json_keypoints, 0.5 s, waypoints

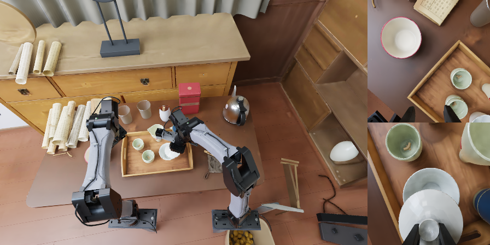R 298 56 121, 5 38 -92, 97 -25 -5, 23. L 282 313 221, 22 27 -94, 76 -65 -1, 35. Camera -101 1 968, 54 1 -84, 1 -100 0
{"right": {"points": [291.9, 10.5, 232.0, 277.2, 61.2, 122.1, 318.8, 50.7, 120.1]}, "left": {"points": [255.4, 279.9, 333.4, 302.5, 294.9, 220.6, 260.8, 330.6, 221.3]}}

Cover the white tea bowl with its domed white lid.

{"right": {"points": [292.3, 14.9, 223.8, 285.5, 73.3, 118.0, 316.5, 67.7, 117.6]}, "left": {"points": [255.4, 279.9, 333.4, 302.7, 294.6, 220.7, 260.6, 330.8, 221.4]}}
